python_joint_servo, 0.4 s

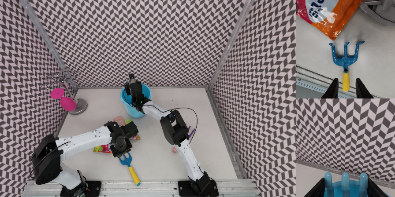R joints 37 137 112 18 21 1, 590 62 223, 96 27 -12, 27 -96 2, 64. L joints -52 90 64 -64 1 -85, 159 89 93, -4 -1 -100, 53 -85 -1, 29. Camera -107 -58 881, 64 1 -77, 0 -100 -1
right.servo_j([0.637, 2.393, 1.956, 0.318, 0.365, 0.023])
right.gripper.move(0.064)
left.servo_j([-0.915, 1.577, 1.119, -1.111, 0.021, -1.479])
left.gripper.move(0.029)

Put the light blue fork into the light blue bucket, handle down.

right.servo_j([0.630, 2.417, 1.934, 0.385, 0.357, 0.024])
right.gripper.move(0.053)
left.servo_j([-0.917, 1.580, 1.121, -1.120, 0.021, -1.480])
left.gripper.move(0.027)
